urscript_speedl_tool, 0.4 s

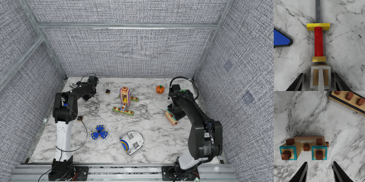R 252 759 426, 17 98 9, 49 0 -87, 44. L -395 855 658, -50 79 34, 58 1 82, 53. Camera 869, 0 77 64, 100 -1 0

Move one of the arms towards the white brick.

speedl(in_tool([0.000, 0.000, 0.000, 0.00, 0.00, 0.00]), a=5) # right
rq_move(133) # right
speedl(in_tool([0.004, 0.002, 0.001, 0.00, 0.03, 0.01]), a=5) # left
rq_move(108) # left
